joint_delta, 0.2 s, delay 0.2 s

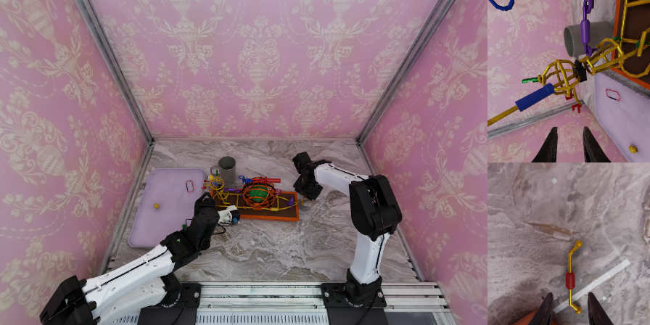R joints 20 113 76 -44 12 56, 379 -212 41, 20 -16 -97, -63 -77 -1, 34. L joints -47 51 24 1 -46 80, 271 190 194, 95 4 -30, -31 16 -94, 26. Camera -120 58 882, 63 0 -78, 0 -100 0

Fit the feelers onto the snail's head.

R493540492543500488499 L500500500500500500499
